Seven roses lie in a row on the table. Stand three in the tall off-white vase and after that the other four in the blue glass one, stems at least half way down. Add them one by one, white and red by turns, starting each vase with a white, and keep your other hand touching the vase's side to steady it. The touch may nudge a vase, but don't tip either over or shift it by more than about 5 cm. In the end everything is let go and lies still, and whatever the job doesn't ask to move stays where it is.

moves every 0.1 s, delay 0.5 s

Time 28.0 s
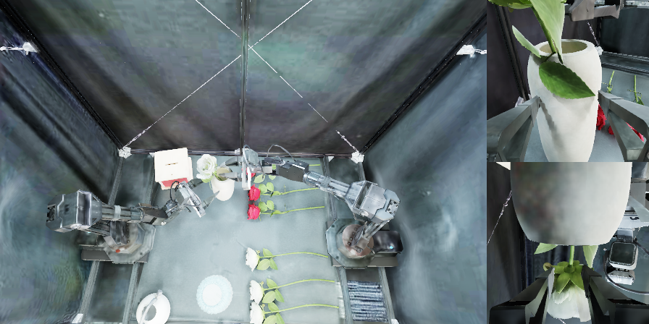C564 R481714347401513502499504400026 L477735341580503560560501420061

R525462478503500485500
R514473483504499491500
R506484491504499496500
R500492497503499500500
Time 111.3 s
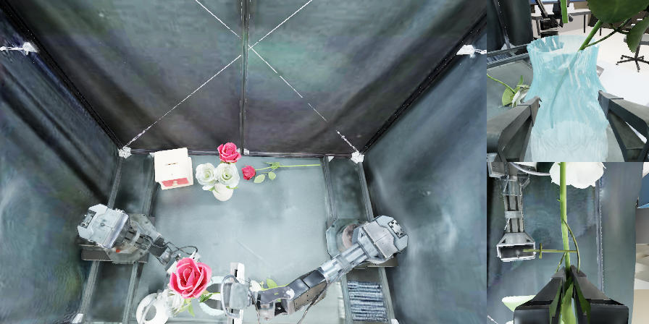C564 R474680246403525504495497400002 L473751246581503442442501419061

R499512509
R499513509499501499499
R499515510
R499516510499501499499
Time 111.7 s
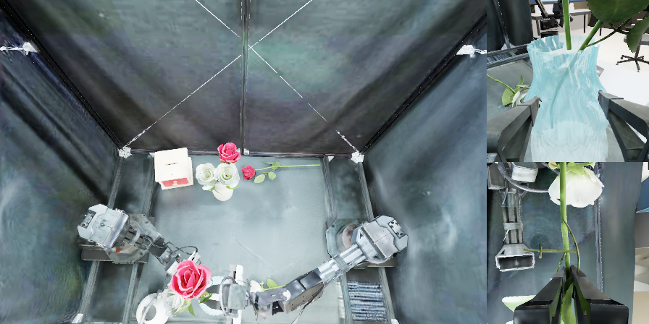C564 R473687245404526504495496400002 L473751246581503442442501419061

R499517510499502499499
R499516510498502499499
R499517510
R499514509
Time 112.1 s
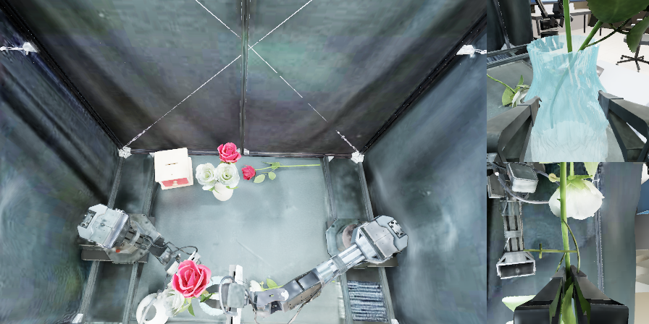C564 R473691245404527504495495400002 L473751246581503442442501419061

R498514510500502498499
R498517509499501498499
R498522509499501497499
R498523510499501497499
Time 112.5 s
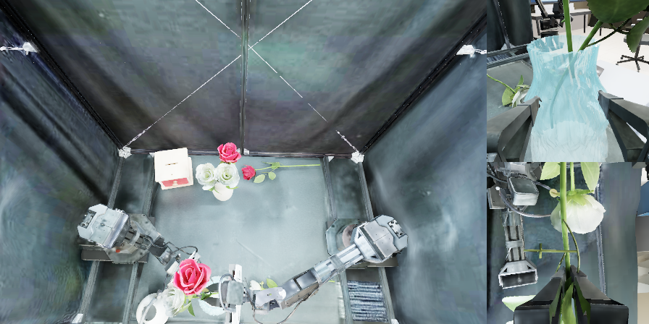C564 R473696246404528503495493400002 L473751246581503442442501419061

R498523510499502497499
R498523510499502497499
R498522510499502498499
R498517509
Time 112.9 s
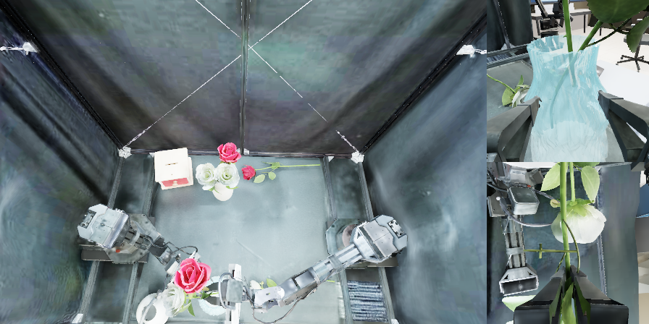C564 R472700246404528502495492400002 L473751246581503442442501419061

R499517510500502498499
R499519509499501497499
R499522510498501496499
R499524510498501496499
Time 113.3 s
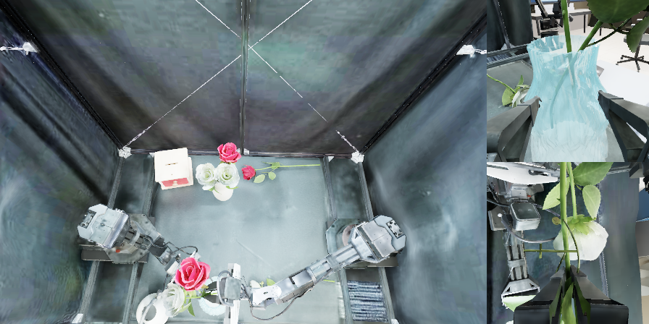C564 R472707247405530501495489401002 L473751246581503442442501419061

R500522509498502497499
R500522509498502497499
R500522509498502497499
R499517509
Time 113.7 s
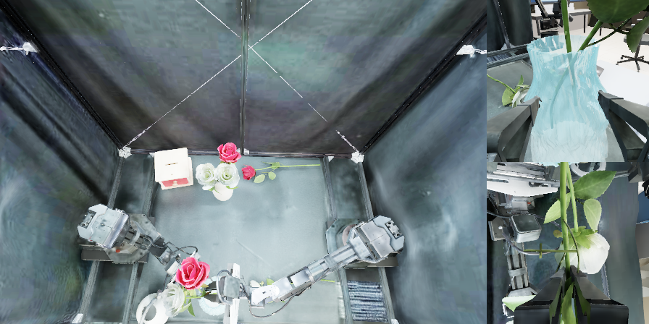C564 R472712247405532500496487401002 L473751246581503442442501419061

R500516509499501497499
R500515509
R500516509499501497499
R500516510499502497499
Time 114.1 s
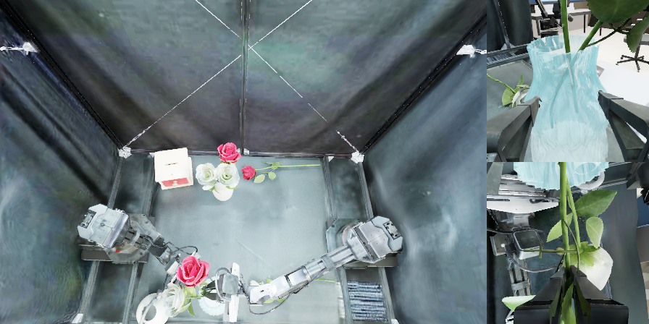C564 R472717247406534499495484401002 L473751246581503442442501419061

R500514509499502498499
R500513510
R501513509
R500511510500502498499
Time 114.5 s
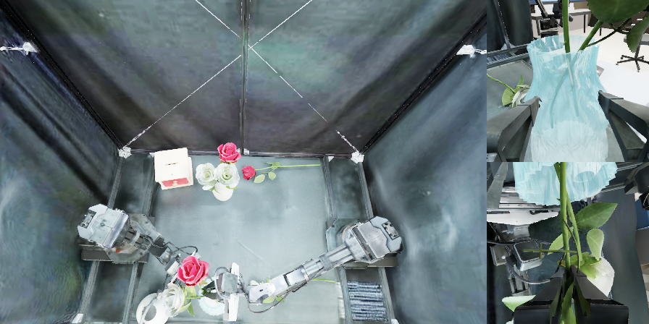C564 R471721247407536498496482402002 L473751246581503442442501419061

R500510510
R500511509
R500511509500502498499
R501512509
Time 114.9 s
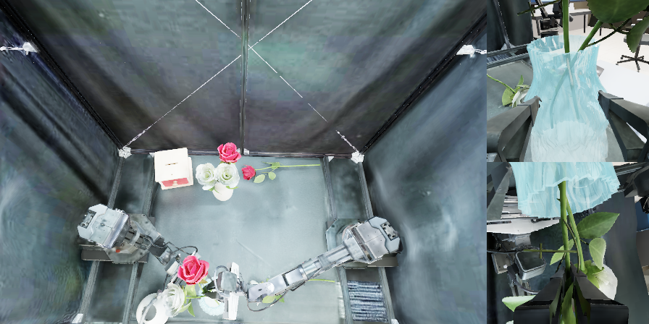C564 R471724247407537497495480402002 L473751246581503442442501419061

R501510509499502498499
R500511510
R500510510
R500511511500502498499
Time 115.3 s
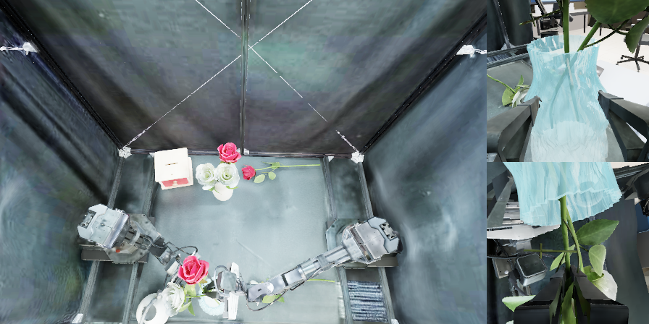C564 R471726247407537497495480402002 L473751246581503442442501419061

R500511510
R500509511
R500509510
R500506511
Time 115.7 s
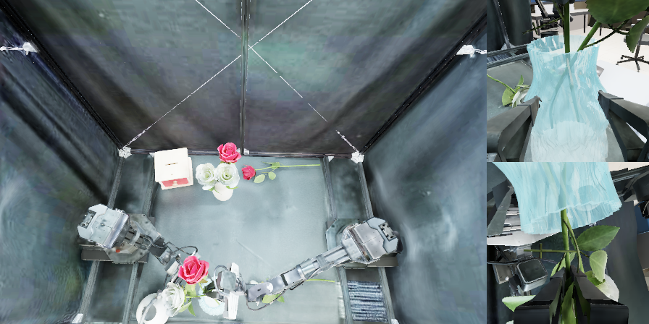C564 R471728247408538496495478403002 L473751246581503442442501419061

R499506512
R500506511
R500506512
R499504510
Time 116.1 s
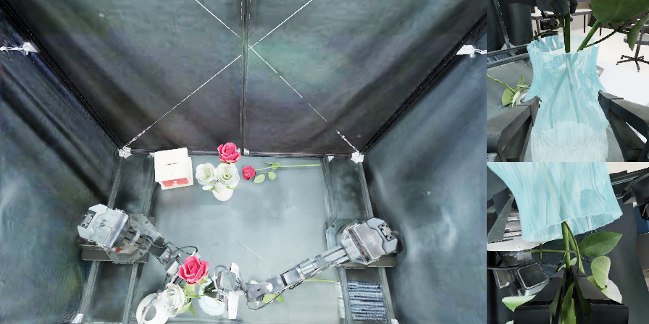C564 R472730247408539495496477403002 L473751246581503442442501419061

R499501507
R500500503
hold
hold
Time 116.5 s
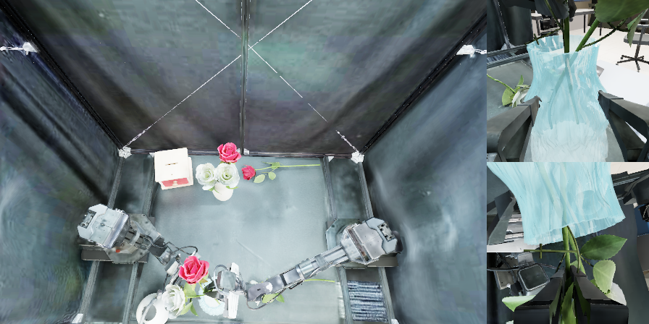C564 R472731248408539496495478403002 L473751246581503442442501419061

hold
hold
hold
R500500500500500500540
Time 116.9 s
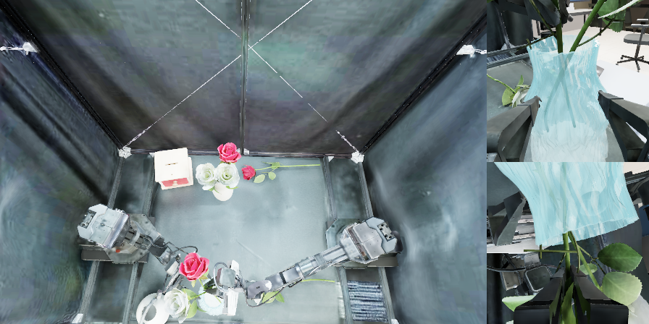C564 R471731250408540497493478403002 L473751246581503442442501419061

R500499500499500500540
R500499499499499500532
R501499497499499500512
R501500498
R501499498
